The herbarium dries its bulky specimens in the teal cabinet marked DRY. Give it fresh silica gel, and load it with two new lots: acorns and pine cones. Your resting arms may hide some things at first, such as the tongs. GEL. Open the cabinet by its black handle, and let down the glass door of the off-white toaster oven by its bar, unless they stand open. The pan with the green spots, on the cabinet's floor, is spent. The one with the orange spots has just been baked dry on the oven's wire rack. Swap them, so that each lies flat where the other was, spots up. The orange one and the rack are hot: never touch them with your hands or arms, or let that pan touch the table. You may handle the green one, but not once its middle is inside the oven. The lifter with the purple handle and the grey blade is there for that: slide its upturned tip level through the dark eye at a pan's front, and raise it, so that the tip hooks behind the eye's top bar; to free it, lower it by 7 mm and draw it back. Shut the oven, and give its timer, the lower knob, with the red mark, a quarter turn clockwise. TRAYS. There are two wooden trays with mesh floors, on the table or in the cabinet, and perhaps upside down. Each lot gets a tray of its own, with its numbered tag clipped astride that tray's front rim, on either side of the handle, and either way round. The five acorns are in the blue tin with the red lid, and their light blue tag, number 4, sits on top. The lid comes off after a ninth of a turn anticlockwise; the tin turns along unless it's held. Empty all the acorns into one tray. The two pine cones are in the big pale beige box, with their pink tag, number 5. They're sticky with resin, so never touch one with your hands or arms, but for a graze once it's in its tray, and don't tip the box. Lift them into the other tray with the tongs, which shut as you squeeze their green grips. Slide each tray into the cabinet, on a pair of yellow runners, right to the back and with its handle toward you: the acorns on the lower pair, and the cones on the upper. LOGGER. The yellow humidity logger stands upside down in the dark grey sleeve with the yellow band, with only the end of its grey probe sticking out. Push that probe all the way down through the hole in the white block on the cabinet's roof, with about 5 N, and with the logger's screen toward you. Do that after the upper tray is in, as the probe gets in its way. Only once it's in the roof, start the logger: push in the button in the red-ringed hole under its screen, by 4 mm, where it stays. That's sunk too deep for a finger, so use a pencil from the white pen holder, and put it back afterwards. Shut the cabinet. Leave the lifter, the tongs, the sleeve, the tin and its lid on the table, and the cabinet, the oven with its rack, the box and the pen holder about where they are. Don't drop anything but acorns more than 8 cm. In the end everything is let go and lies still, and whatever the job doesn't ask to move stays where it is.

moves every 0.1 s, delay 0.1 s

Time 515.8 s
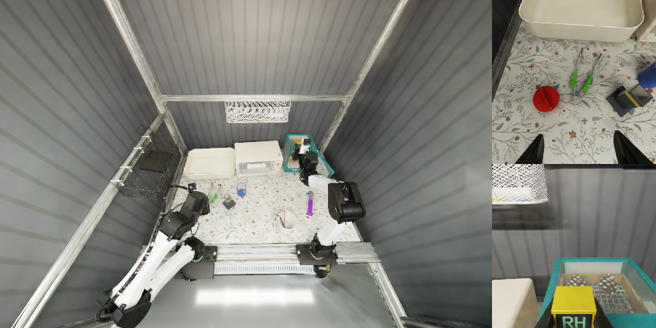C550 R582651417500498600600502500030 L439666331489571570599502514061

R500516499495500500490
R500516499494500500490
R500516499494500500490
R500516499494500500490
R500516499494500500490
R500515499494500500490
R500514499495500500490
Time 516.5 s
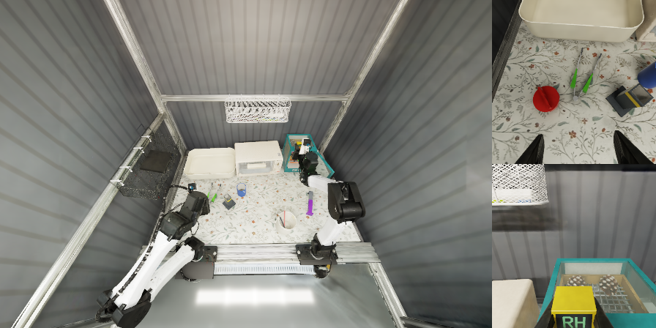C550 R582651417500497600600502500030 L439666331489571570599502514061

R500514499495500500490
R500513499495500500490
R500513499495500500490
R500513499495500500490
R500513499495500500490
R500513499495500500490
R500513499495500500490
R500513499495500500490
R500513499495500500490
R500509499496500500490
R500506499497500500490
R500503499
R500499499498500500490
R500499499498500500526
R500500499498500500526
R500499499499500500523
R499479500506500501500
R499479500506500500500
